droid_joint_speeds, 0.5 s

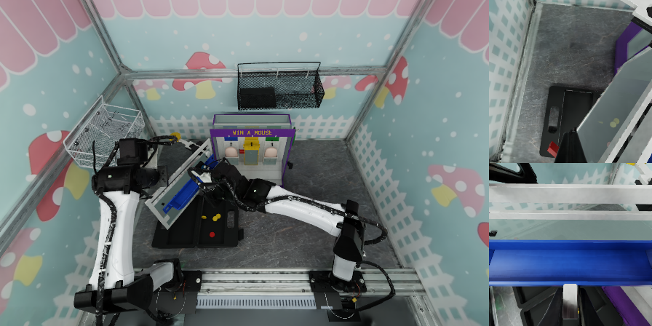R joints 64 106 98 -24 4 2, 251 184 266, 43 73 -53, 86 -50 0, 12. L joints 5 68 89 -75 -1 0, 270 334 304, 57 7 -82, 11 -99 -1, 0. Camera -126 37 881, 62 1 -78, 0 -100 -1

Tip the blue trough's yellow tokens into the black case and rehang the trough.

[-0.02, 0.10, 0.14, -0.04, -0.01, -0.01, 1.00, 0.00, 0.00, 0.00, 0.00, 0.00, 0.00, 1.00]
